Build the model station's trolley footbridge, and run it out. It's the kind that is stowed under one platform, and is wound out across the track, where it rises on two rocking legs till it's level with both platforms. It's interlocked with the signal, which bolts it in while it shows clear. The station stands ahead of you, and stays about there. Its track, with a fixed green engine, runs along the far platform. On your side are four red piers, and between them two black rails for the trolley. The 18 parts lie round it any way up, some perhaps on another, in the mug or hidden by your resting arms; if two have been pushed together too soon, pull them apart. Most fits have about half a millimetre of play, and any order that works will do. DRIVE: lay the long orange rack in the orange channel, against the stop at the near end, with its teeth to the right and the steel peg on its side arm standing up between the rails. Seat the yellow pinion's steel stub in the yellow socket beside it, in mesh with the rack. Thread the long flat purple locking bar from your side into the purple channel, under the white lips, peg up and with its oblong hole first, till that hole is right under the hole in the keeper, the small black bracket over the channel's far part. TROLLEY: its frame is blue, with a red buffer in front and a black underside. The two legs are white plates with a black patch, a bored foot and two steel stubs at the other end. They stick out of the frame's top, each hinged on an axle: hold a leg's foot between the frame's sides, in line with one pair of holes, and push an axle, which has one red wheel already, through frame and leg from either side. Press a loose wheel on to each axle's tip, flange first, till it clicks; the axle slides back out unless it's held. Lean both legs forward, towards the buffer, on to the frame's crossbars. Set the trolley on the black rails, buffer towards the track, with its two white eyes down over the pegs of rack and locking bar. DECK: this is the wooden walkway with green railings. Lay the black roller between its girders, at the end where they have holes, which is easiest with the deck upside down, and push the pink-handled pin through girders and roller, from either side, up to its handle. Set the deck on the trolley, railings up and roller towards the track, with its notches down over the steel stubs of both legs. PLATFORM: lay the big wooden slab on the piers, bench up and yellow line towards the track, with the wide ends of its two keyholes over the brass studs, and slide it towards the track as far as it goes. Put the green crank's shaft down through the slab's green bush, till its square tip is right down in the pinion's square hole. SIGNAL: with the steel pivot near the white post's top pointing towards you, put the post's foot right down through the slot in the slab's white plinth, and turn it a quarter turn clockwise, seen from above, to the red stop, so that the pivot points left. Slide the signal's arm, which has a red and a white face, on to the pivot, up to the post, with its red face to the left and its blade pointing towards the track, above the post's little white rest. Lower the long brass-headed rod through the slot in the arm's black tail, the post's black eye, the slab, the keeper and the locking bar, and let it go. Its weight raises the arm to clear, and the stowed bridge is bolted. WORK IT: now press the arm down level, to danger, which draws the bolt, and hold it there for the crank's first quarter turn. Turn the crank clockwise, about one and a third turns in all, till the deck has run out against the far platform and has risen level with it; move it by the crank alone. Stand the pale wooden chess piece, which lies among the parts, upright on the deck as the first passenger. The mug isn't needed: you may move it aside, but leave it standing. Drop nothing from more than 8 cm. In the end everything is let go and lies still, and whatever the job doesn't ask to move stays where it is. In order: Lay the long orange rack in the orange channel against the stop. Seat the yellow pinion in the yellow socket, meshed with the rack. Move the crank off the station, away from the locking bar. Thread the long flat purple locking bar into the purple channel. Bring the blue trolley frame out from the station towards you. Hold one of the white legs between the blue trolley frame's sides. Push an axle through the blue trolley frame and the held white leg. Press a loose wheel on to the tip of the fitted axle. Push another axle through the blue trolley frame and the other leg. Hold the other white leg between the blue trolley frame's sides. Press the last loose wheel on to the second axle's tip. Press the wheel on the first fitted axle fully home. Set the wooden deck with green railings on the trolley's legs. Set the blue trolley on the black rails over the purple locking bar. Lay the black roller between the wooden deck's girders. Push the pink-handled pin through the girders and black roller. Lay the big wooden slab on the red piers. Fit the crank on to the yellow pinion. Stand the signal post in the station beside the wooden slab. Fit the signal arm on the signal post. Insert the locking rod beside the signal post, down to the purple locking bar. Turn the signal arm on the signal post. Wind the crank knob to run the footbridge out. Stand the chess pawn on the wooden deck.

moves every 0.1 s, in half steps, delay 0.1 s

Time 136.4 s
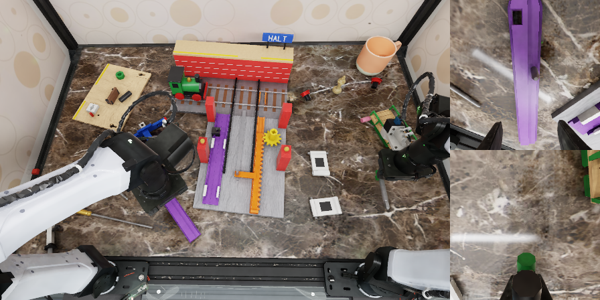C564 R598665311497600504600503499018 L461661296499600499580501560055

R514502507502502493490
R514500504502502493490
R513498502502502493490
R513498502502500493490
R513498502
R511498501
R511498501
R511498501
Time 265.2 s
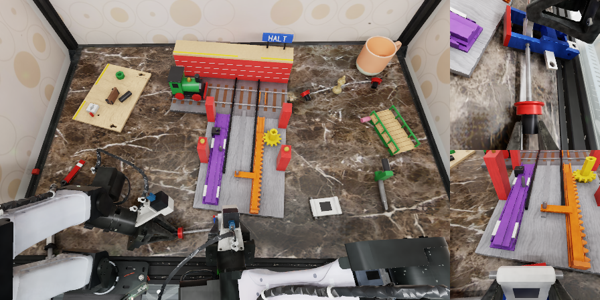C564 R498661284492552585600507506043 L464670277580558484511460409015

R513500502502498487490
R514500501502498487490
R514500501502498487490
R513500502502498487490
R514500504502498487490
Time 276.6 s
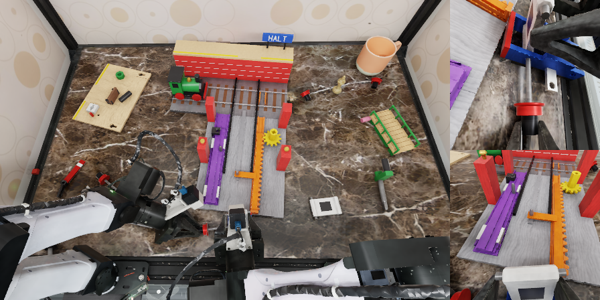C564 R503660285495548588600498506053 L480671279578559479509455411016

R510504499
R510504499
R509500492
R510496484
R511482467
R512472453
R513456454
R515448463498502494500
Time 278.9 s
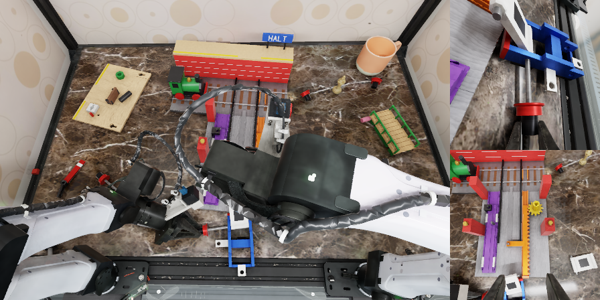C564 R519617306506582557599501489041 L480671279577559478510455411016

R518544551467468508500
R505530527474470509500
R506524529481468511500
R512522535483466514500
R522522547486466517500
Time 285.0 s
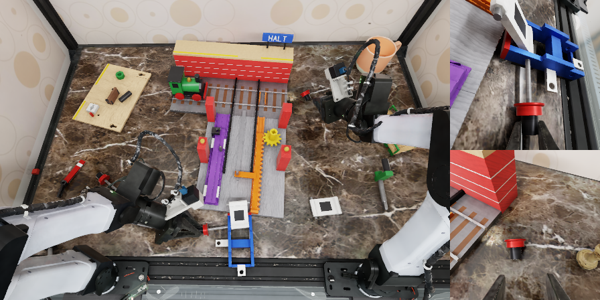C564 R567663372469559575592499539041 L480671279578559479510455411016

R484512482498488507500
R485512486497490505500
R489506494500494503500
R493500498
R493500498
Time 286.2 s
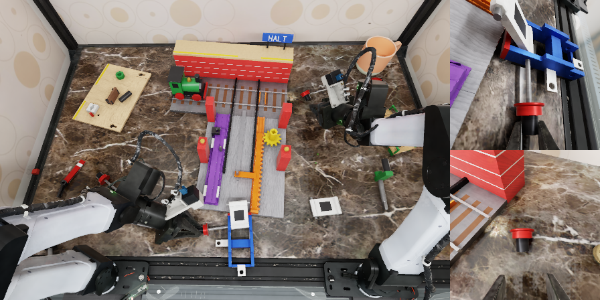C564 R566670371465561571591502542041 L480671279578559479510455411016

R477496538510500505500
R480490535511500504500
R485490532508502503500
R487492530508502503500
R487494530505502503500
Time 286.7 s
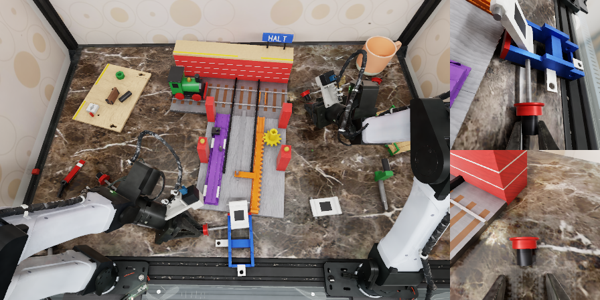C564 R563673375464559573590501543041 L480671279578559479510455411016

R490494525505502503500
R489496520
R487500519
R489500518
R491500514
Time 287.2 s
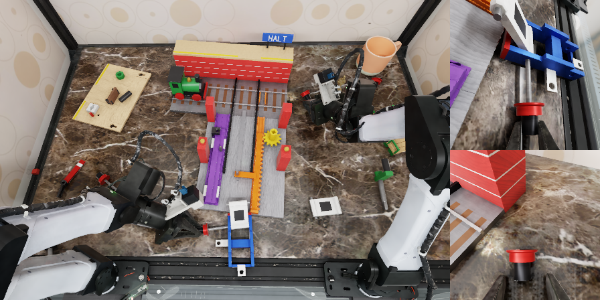C564 R562673378464557574590501543041 L480671279578559479510455411016

R492500509
R492500507
R492500507
R492500507
R492500507
R492500507
R494500505
R497500503
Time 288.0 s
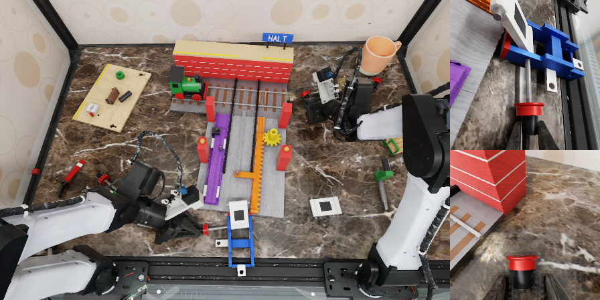C564 R562673379464556574590501543041 L480671279578559479510455411016

hold
hold
R500500500500500500460 L500500500500500500490
R500500500500500500460
R500500500500500500481
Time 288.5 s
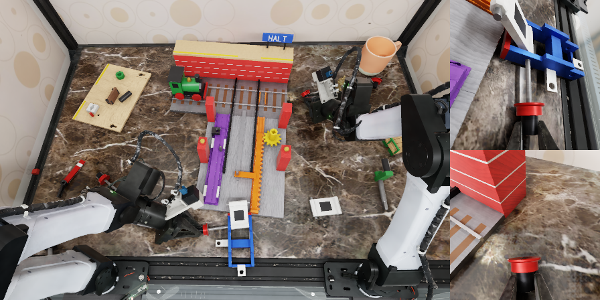C564 R561673379464556574591502542016 L480671279578559479510455411015

R500500500500500500484
R500500500500500500484
R500500500500500500484
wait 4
R500490500
R500480500 L498500501500502500490
R496456498499498498490
R495434497 L500500503500504500490
R480410486499492498490 L500500500502506499490
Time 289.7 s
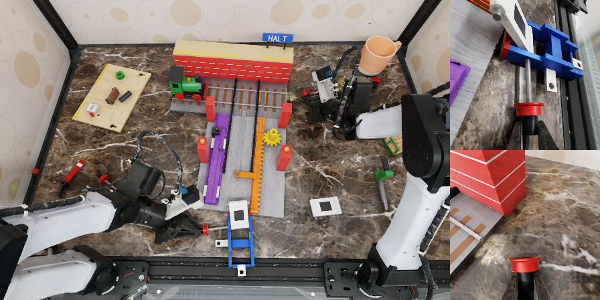C564 R561672378464559573591503542016 L480671279577560478510454412015

R469392482500488497490 L501500502503508500490
R465396480502486499490 L500500500502506499490
R461406470500482497490 L500500500502506499490
R459416459496480495490 L500500500502506499490
R454416450495478494490 L501500502502506499490
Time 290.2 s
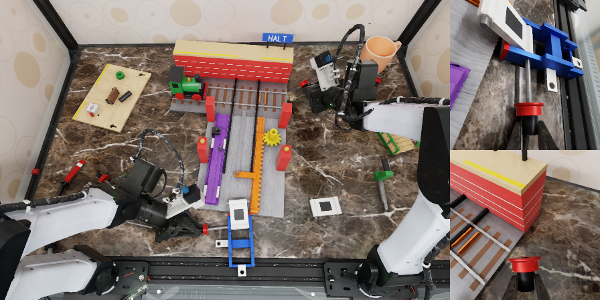C564 R555657375460560569588503548016 L480671279576560476508455411016

R463428461497480497490
R465426456500480497490
R465430448497478497490
R458424436497476497490 L501500502502506499490
R450424427497472497490 L500500503502506499490
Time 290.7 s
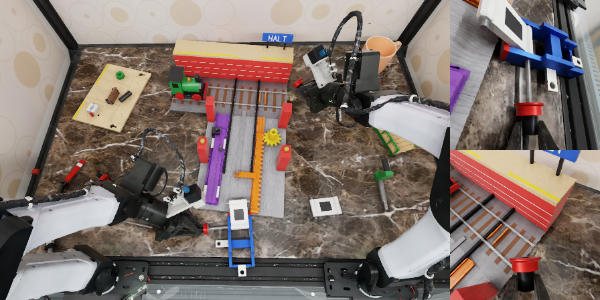C564 R548647367455564562583503556016 L480671280576560475506455411016

R446434420497470497490
R446450417497468497490
R450468411495466497490 L499498498500504500490
R451478407495466497490 L500498500
R453486400493466495490
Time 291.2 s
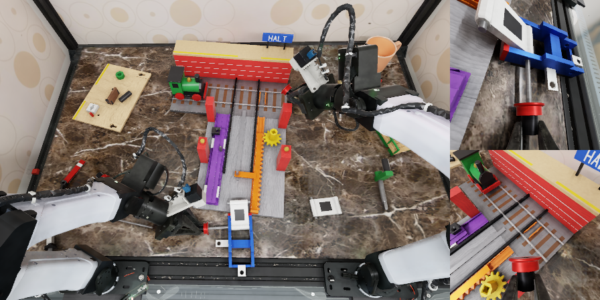C564 R538639355447567552573503569016 L480671280575561473504456410016

R466492418495472497490
R469494416493472498490 L500498500
R471494411493470498490 L498498501500504500490
R465494398493466498490
R472492416494472500490
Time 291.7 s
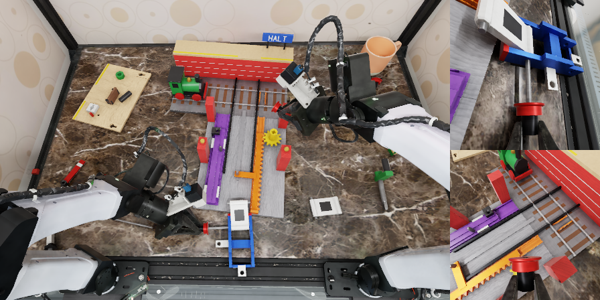C564 R531639341442571540561505579016 L480671280574561472503455411016

R476492415494472500490 L501498502
R479496409494472500490 L501498502500502500490
R475498392493466498490
R481494414494472500490
R486494414494472500490
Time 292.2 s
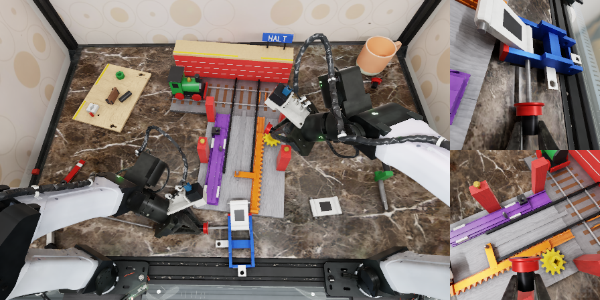C564 R525638327439574528548507587016 L480670280574561471502455411016

R488498407493470501490 L501498502500502500490
R487500390492466499490
R489498409493472501490
R494504410493472501490
R495512406490470501490
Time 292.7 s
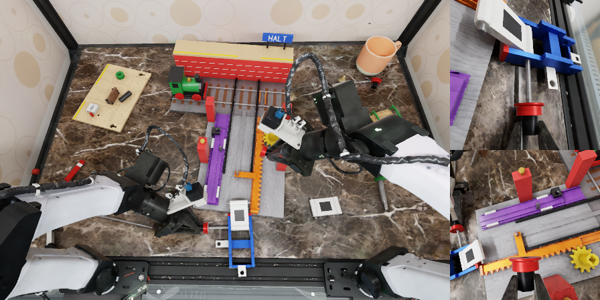C564 R523638314437575517536509593016 L480670280573561471502455411016

R495518396490466501490
R496532400491466502490
R499546408491470502490
R500558415491472502490
R500558423495472504490
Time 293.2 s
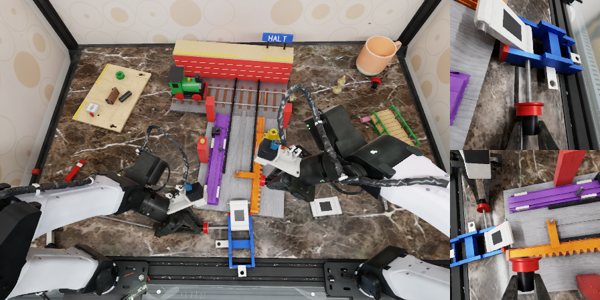C564 R523648297438579501521516596016 L480670280573561471502455411016

R498554430498474507490
R499552435501474510490
R496532453504480510490
R496528459504482510490
R493522461505482512490
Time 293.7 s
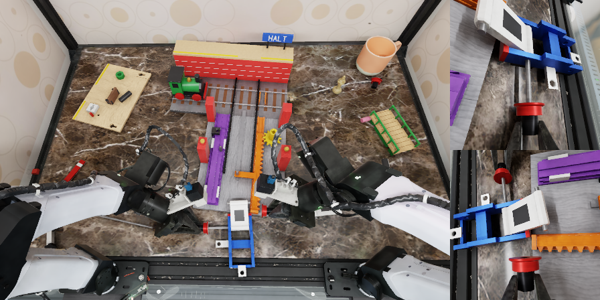C564 R524660287440580492511519598016 L480670280573561471502455411016

R497528457502482511490
R499526459501484510490
R496512471501486510490
R490508477501488510490
R489510481501490510490
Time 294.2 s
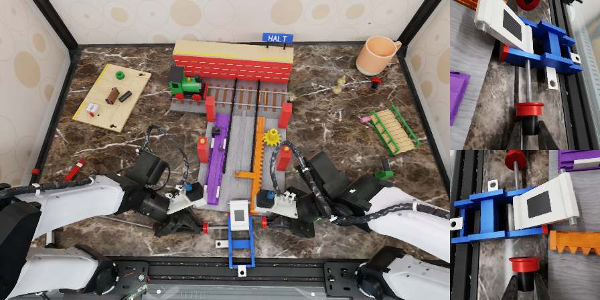C564 R524665282440579489505518598016 L480670281573561471502455411016

R492516478498492507490
R493516480498492507490
R493512482498494507490
R491512484498494507490
R490512485497496505490
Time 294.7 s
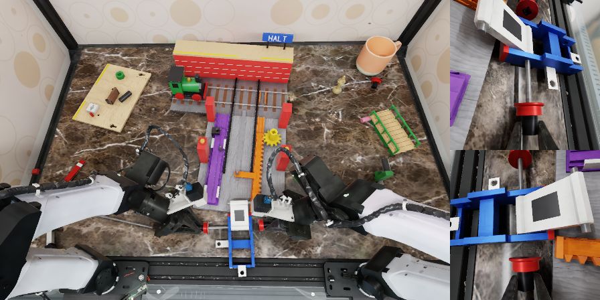C564 R522669281439579488502517599016 L480670281573561471502455411016

R493510485495496507490
R497504487497498505490
R499500487497498505490
R501498486495498504490
R503498485495498504490
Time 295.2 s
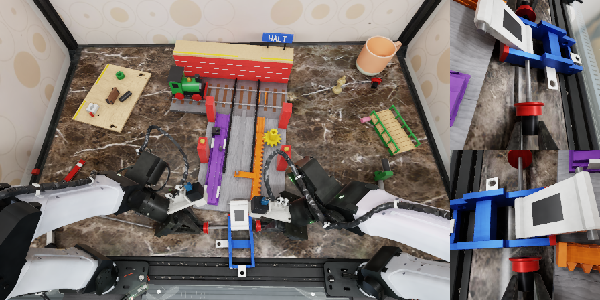C564 R521670281439578488502516599016 L480670281573561471502455411016

R503498485495498504490
R503498485495498504490
R503498485495498504490
R503498485495496504490
R503500485495496504490
R503500485495496504490
R503498485495496504490
R503498485495496504490
R503498485495496504490
R503498485495496504490
R503498485495496504490
R503498485495496504490
R503498485495496504490
R502498487
R501496492
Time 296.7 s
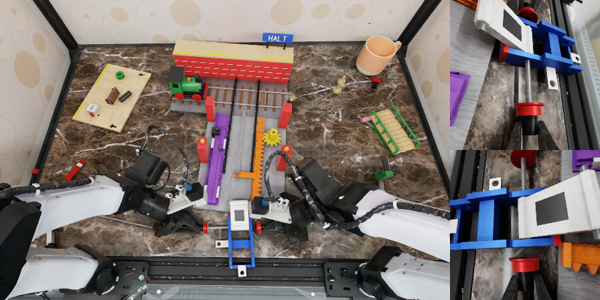C564 R521670280438577486501519598016 L480670281573561471502455411016

R500496494
R502496496
R502498496
R502498496
R502498496
R500496497
R500496497
R497498500
R494500502
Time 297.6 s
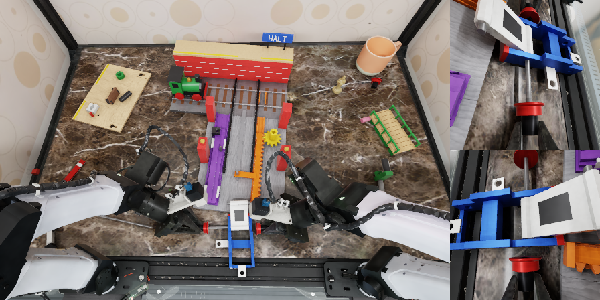C564 R521670279438577486501519598016 L480670281573561471502455411016

R493502504500500503490 L506500498
R490502506 L511500498
R490502506 L511500498
R487500503 L516502500502498499490
R484498503 L517502501
R487498503 L514502501
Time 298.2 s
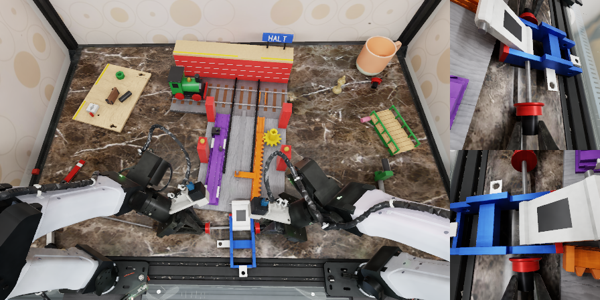C564 R520671280437577485500519598016 L482670280574561471502454411016

R490498506 L513502499
R492496507 L517504501
R492496507 L514504501
R492496507 L515504503
R492496507 L517504504
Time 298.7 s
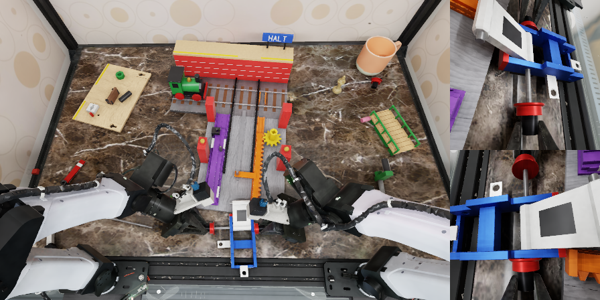C564 R520671279437576485500519598016 L484670280574561470503453412016

R492496507 L515504503
R492496507 L511502504
R492496507 L507502505
R494496505 L504502505
R494496505 L504502505
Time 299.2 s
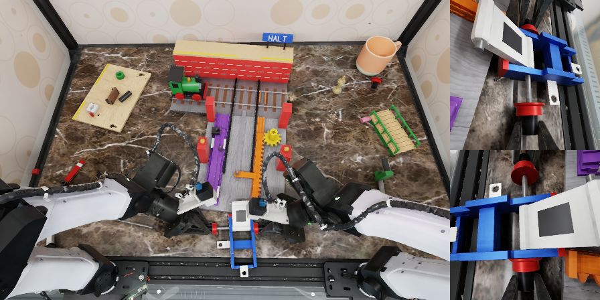C564 R519671280437576485500520598016 L485670280574561470503453412016

R497496505 L504502505506500498490
R497496505 L504502505506500498490
R497496505 L504502505506500498490
R497496505 L504502505506500498490
R497496505 L504502505506500498490
R497496505 L504502505
R497496505 L503502503
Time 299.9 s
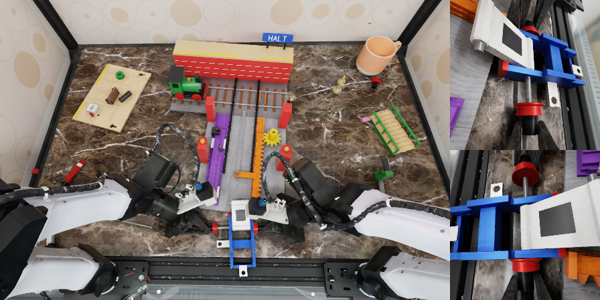C564 R519671280437576485500520598016 L486670280574561471503454411016

R498498504
hold
hold
R502498506500498497490 L500500500
R509498508500496494490 L500500500499502498490
R508500506500496494490 L502500499
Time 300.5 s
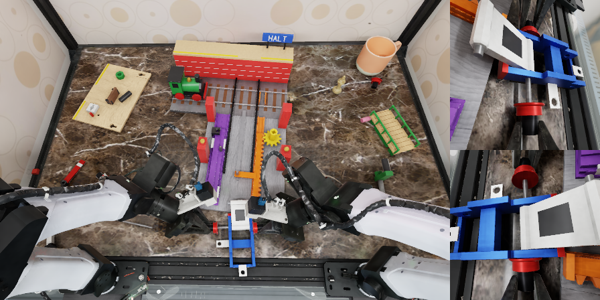C564 R518670280438577484500520598016 L486670280574561472503454411016

R510504499500496494490 L504498499
R510508494 L504498499
R509506492 L506498498
R506504492 L510498499
R505500493 L513498499
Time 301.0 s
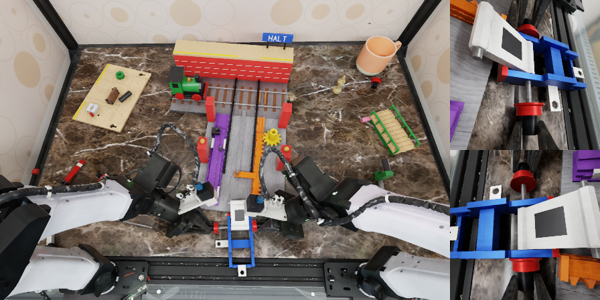C564 R519670281438577484499519598016 L487670280575560471503454411015

R502502499 L516498500
R498502501 L517498501
R494504502 L517498501
R491506502 L518498503
R492504499 L517498501
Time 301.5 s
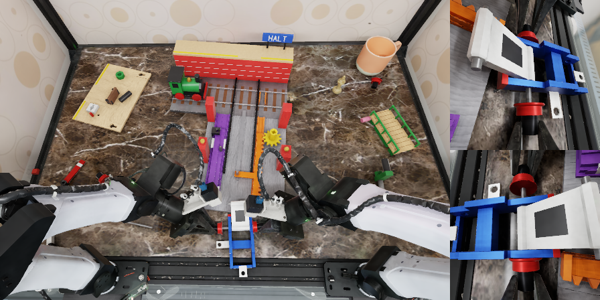C564 R519670280440578483499521598016 L489671280575560471503454411015

R492502497 L518498503
R489500496 L520498504
R488496495 L525498505
R486494499 L528498505506502500490
R488496505 L524500506
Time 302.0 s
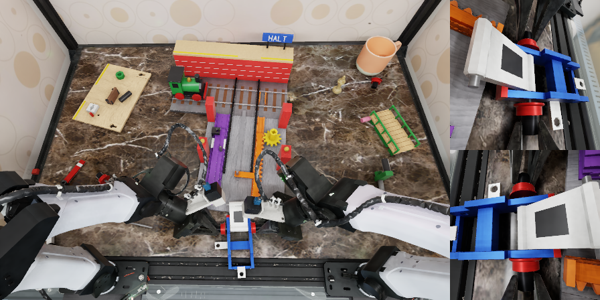C564 R518670279441579483499521598016 L491671279574559469502452412015

R487498509 L522498510
R484500509 L525498510507500499490
R481498509 L529500512507500499490
R480498507504500505490 L535500512509502498490
R480498507504500505490 L533500514510502499490
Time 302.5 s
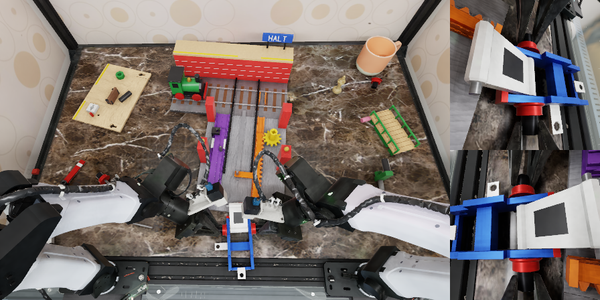C564 R518671279442579482499521598016 L492671279575559469504449414015

R500500500500500500490 L500500500500500500490
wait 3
R503500500 L497500500
R508500501 L492500499
R511500501 L487498498
R514498498 L485498497
R514500498 L485498495
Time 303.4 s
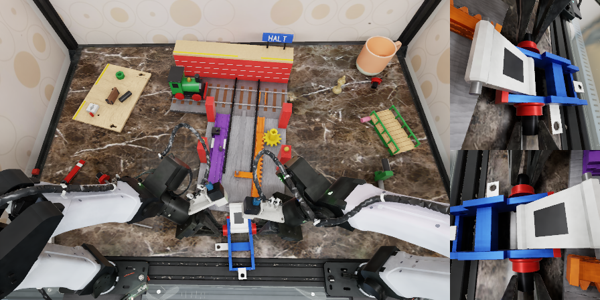C564 R518670279442579482499522598016 L492670279575559469504449414015

R513500497 L485500495
R512502495 L486500493
R513502494 L488500492
R513502494 L488500492
R513502494 L488500492
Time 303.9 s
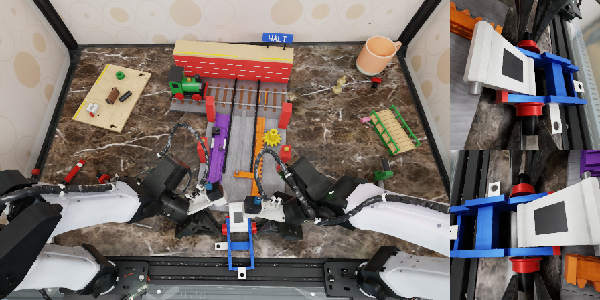C564 R518670280441579482499522598016 L492670279575559469503450413015

R513504494 L488500492
R513504494 L488500492
R512504495 L486502491495500504490
R513506494 L486502491494500502490
R513506494 L489504491494500502490
R510506494 L492504491
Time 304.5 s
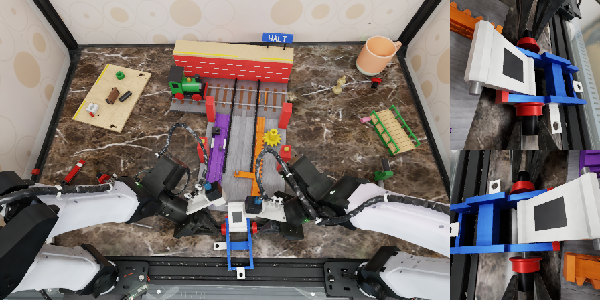C564 R519670280441579482499522598016 L491670279575559469503450413015

R509504495 L495502491
R509504495 L495502491
R509504495 L495502494
R508504493 L495502494
R509504495 L496502493
R509504495 L496502493
R506504495 L495502494
R506504495 L495502494
R506504495 L495502494
R506504495 L495502494
R506504495 L496502493
R505504496 L496502493
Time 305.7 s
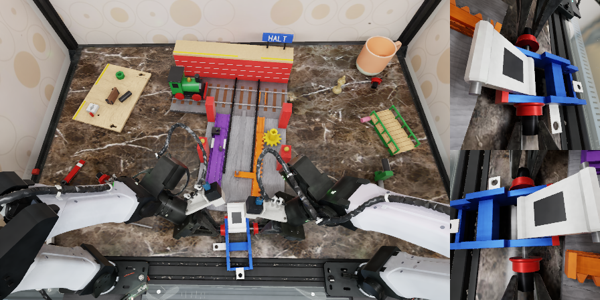C564 R519670279442579482499522598016 L490670279575559468503449414015

R503504497 L497502497
hold
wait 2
R508502501
R514502501
R514500501
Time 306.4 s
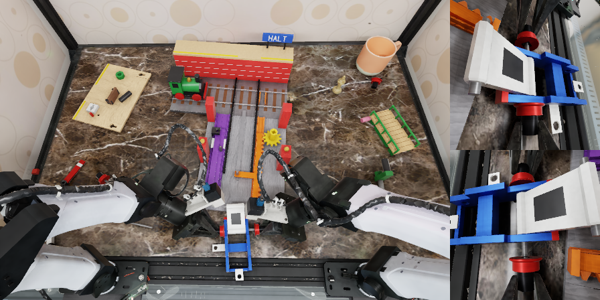C564 R521670279442579482499521598016 L490670278574559468504449414015

R516500500
R516500500
R513502497
R509502495
R506504489495498497490
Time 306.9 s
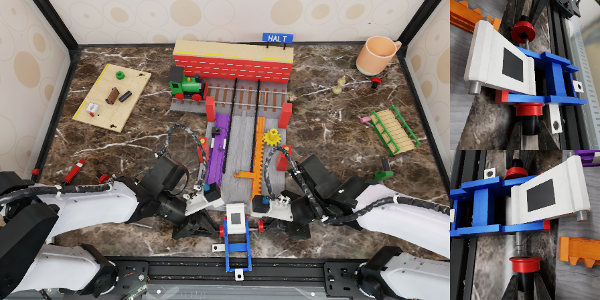C564 R522670281441579484499519598016 L490670278574559468504449414015

R505506488495498497490
R505504488495498497490
R505504488495498497490
R505504488495498497490
R504504489495498497490
R504504489495498497490
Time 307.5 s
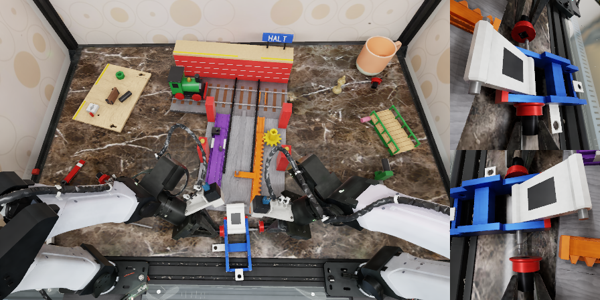C564 R523670280441579484499520598016 L490670278574559468504449414015

R504504489495498497490
R505504490495498497490
R505504490
R502504490
R502504490
R503504492
R503504492
R503504492
R502504490
R502504490
R503504492
R503504492
R502504490
R502504490
R503504492
R503504492
R503504492
R501504489496498501490
R499506487498498504490
R497506487500498506490
R494504490501496507490
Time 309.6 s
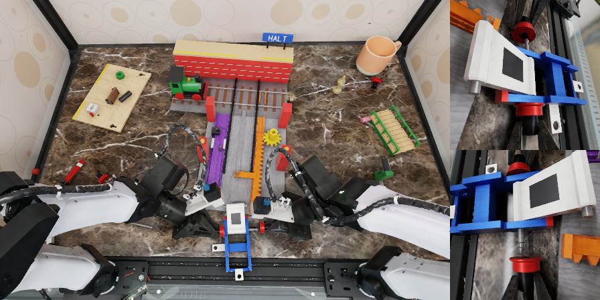C564 R523671280441579484499519598016 L490670278574559468504448414015

R486498496500498506490
R485498497
R480498496
R479500494
R483500496494500502490
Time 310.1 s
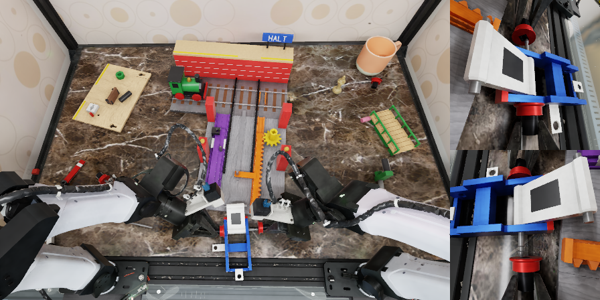C564 R522671280440578485498517599016 L490670278574559468504448414015

R484498500
R487498503
R487498503
R487498503
R487498503
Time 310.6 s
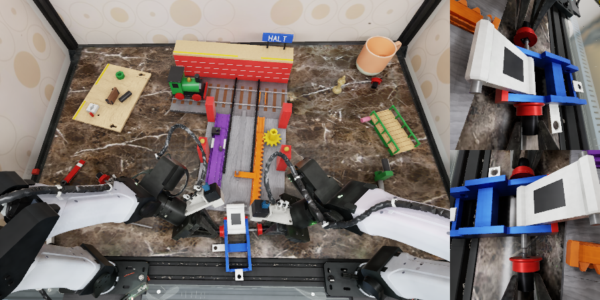C564 R522671279440578484497518598016 L490670278574559468504448415015

R489498502
R490498504
R491498505
R493498504
R493498504
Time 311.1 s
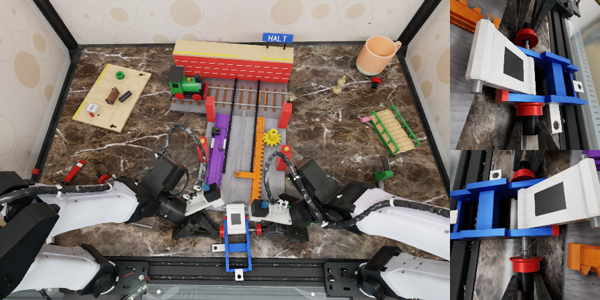C564 R521671279439577483497519598016 L490670278574559468504448414015

R493498504
R493498504
R493498504
R494498505
R500500500
R500500500
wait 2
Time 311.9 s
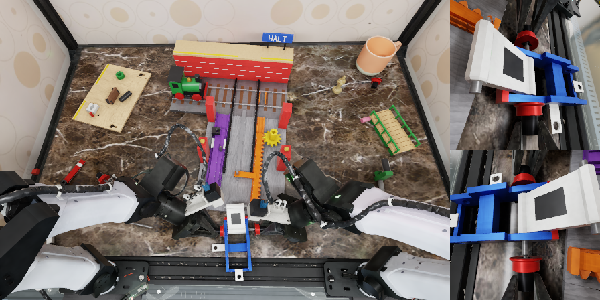C564 R520671279438577483497519598016 L490670278575558468504449414015

hold
hold
R496500501500500500490 L500498500
R487498501 L503498500502500499490
R486498502501498502490 L504496502
R481496503 L505496503
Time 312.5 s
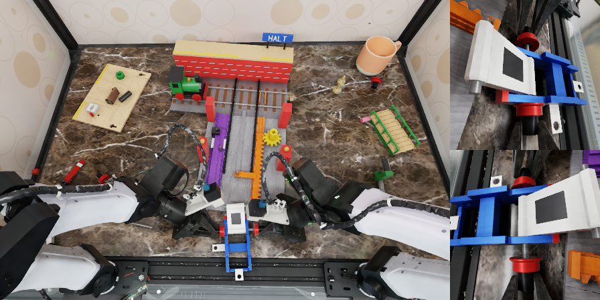C564 R519670279438577483497519598016 L490670278575558468504449414015

R479494503501500502490 L507494505503500497490
R479494503 L507494505
R478488506502500506490 L511490506505502496490
R478484508504498510490 L515486511506502492490
R477480510505496512490 L519484513508502491490
